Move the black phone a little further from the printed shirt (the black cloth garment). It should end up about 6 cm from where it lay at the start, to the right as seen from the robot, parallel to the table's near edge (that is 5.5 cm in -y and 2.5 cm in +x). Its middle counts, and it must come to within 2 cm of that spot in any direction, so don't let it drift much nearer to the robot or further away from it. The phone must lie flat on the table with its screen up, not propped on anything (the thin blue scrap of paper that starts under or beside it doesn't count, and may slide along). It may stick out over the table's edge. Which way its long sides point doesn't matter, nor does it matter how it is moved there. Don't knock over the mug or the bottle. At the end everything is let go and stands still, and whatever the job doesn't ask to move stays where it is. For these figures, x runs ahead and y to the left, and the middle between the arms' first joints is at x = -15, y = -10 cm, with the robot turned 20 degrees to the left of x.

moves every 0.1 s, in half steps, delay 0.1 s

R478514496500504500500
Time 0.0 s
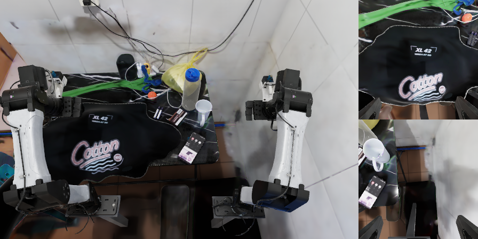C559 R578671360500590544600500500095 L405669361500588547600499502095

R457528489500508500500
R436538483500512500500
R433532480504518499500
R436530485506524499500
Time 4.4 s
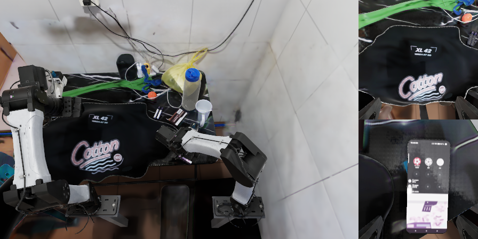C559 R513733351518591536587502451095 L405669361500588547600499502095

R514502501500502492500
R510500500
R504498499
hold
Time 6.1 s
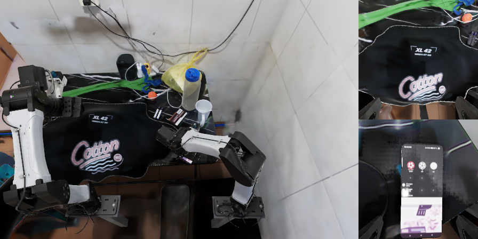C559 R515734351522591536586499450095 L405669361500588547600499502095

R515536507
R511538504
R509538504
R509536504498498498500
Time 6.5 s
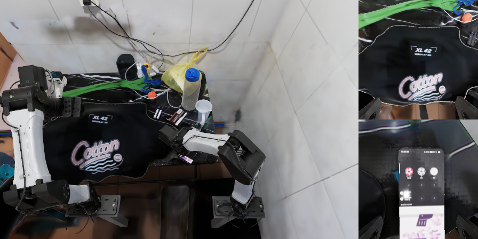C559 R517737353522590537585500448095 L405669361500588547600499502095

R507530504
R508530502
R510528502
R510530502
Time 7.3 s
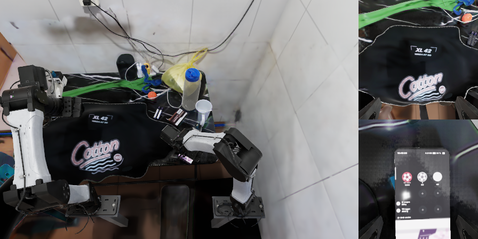C559 R518742355522590537585501447095 L405669361500588547600499502095

R507514495
R507514495
R507512495
R505508497
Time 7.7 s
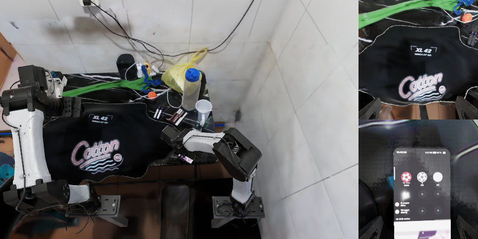C559 R518743355522590537586500448095 L405669361500588547600499502095

hold
hold
hold
hold
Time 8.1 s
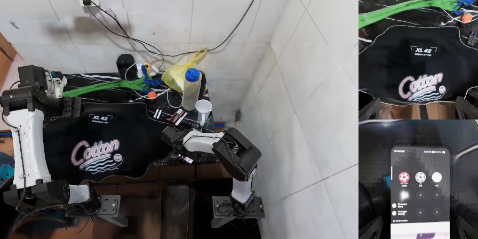C559 R519743355523590536586499449095 L405669361500588547600499502095

hold
R500500498498502500468
R500500498498502500468
R500500498498502502483
R500500498500500502490
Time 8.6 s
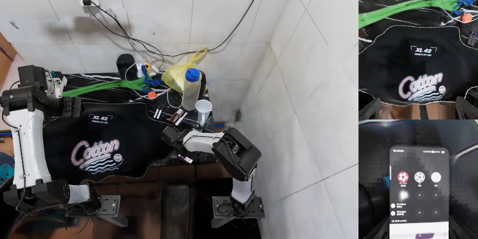C559 R519743355523590536586499449073 L405669361500588547600499502095

R500500498500500502490
R500500498500500502490
R520500502
R538500504
R553500503
R553500501
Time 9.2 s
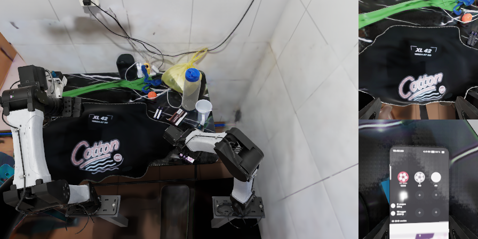C559 R522743356523590536585500448073 L405669361500588547600499502095

R541500500
R529498500
R521498498
R516498499
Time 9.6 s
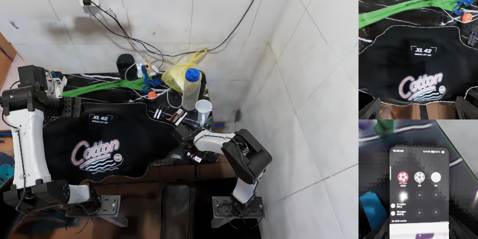C559 R530744356524590536585499447073 L405669361500588547600499502095

R516498499
R516498499
R516498499
R515498499
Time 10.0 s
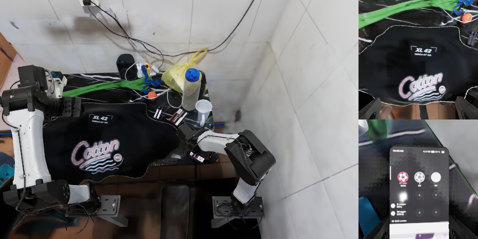C559 R533744356523590536585499448073 L405669361500588547600499502095

R509498498
R503498496
hold
hold
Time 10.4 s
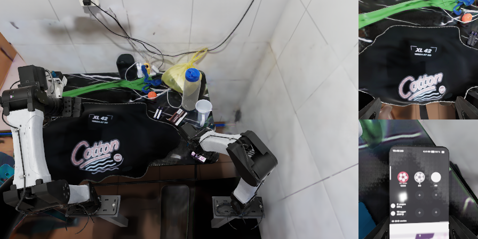C559 R534744356523590536585499448073 L405669361500588547600499502095

R499498496
hold
hold
hold
hold
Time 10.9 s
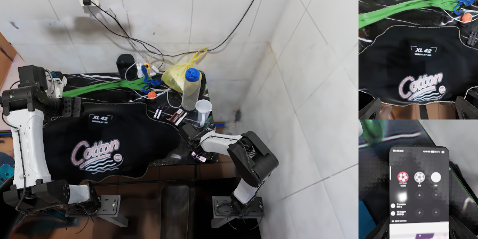C559 R534743356523590536586499449073 L405669361500588547600499502095

hold
R498498500500502500523
R498498500500502500523
R498498502500500500516
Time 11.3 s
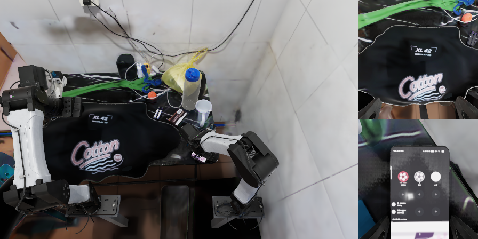C559 R534744356522591535586499449086 L405669361500588547600499502095

R499496504
R499496506
R499496506
R495474497
R488450487
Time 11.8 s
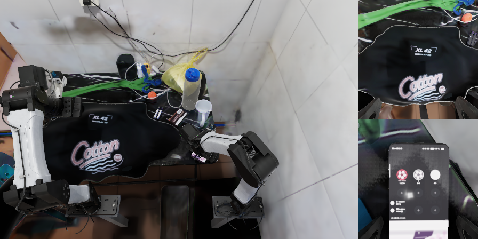C559 R535744355522591535586499449094 L405669361500588547600499502095

R481412476
R470384467
R475384462
R487396456499504494500
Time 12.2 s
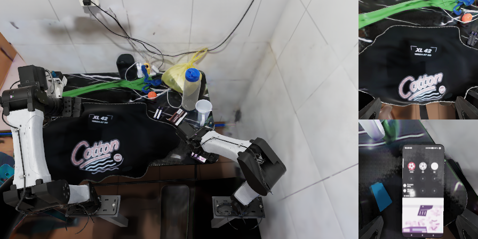C559 R530731352519591537586502450094 L405669361500588547600499502095

R505438466496506491500
R513468478496506489500
R517488489498504489500
R511490496501502494500
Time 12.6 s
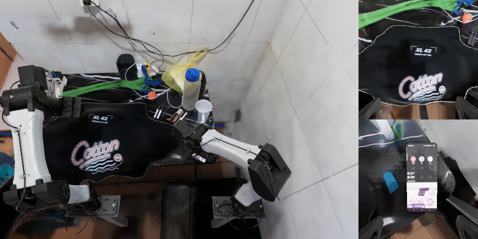C559 R528722347520592534586500448094 L405669361500588547600499502095

R504490503
R499490506505500497500
R499490506
R497492505
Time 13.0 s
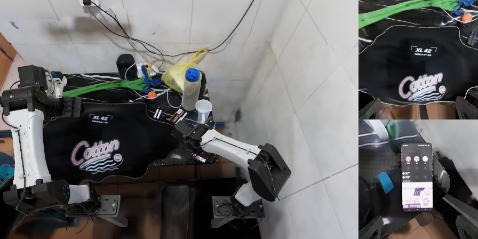C559 R529722347523591534585498448094 L405669361500588547600499502095

R499496504
hold
hold
hold
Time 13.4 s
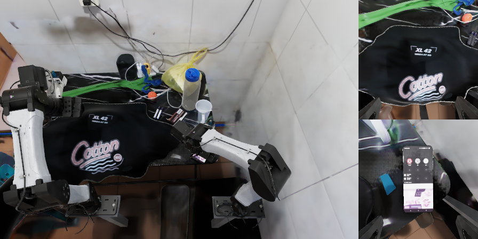C559 R529721347523591535585499448094 L405669361500588547600499502095

hold
hold
hold
hold
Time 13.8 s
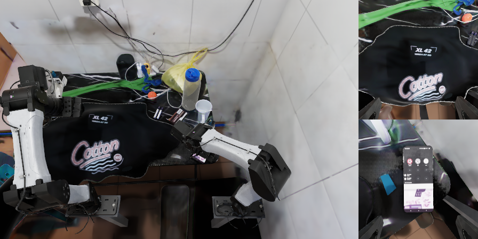C559 R529721347523591535585499448094 L405669361500588547600499502095

hold
hold
hold
hold
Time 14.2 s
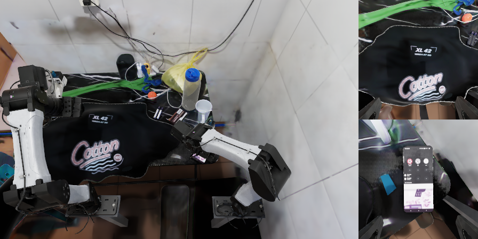C559 R529721347523591535585499448094 L405669361500588547600499502095

hold
hold
hold
hold
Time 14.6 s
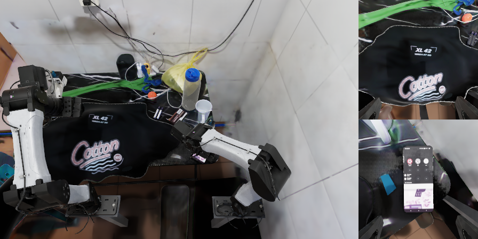C559 R529721347523591535585499448094 L405669361500588547600499502095

done
